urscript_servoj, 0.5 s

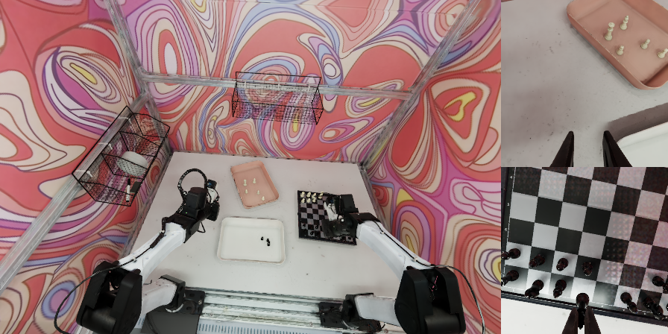R joints 9 79 47 -39 1 1, 286 -263 80, 32 5 -94, 13 -99 0, 7. L joints -14 69 36 -8 0 1, 336 218 134, 73 -19 -66, -25 -97 0, 22. Camera -93 53 882, 65 3 -76, 7 -100 3
servoj([0.1525, 1.3781, 0.8256, -0.6825, 0.0107, 0.0100]) # right
rq_move(236) # right
servoj([-0.2467, 1.2031, 0.6317, -0.1411, 0.0055, 0.0105]) # left
rq_move(192) # left

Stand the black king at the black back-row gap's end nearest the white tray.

servoj([0.1521, 1.4218, 0.7873, -0.6070, 0.0057, -0.0011]) # right
rq_move(247) # right
rq_move(191) # left
